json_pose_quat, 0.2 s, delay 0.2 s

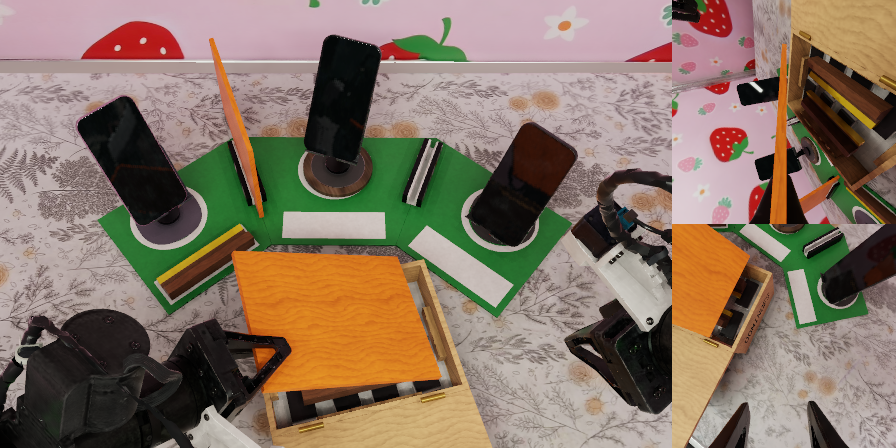R 240 -215 210, 44 33 -83, 61 -79 1, 44. L 230 63 187, 54 -72 -45, -13 45 -88, 6. Camera 6 7 759, 53 0 -85, 0 -100 0
{"right": {"position": [0.240, -0.215, 0.210], "rotation": [0.090, -0.906, -0.310, -0.274], "gripper": 0.044}, "left": {"position": [0.230, 0.063, 0.187], "rotation": [0.206, -0.202, 0.826, -0.485], "gripper": 0.006}}

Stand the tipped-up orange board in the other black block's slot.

{"right": {"position": [0.234, -0.210, 0.216], "rotation": [0.104, -0.900, -0.318, -0.278]}, "left": {"position": [0.229, 0.061, 0.215], "rotation": [0.205, -0.189, 0.823, -0.495], "gripper": 0.000}}
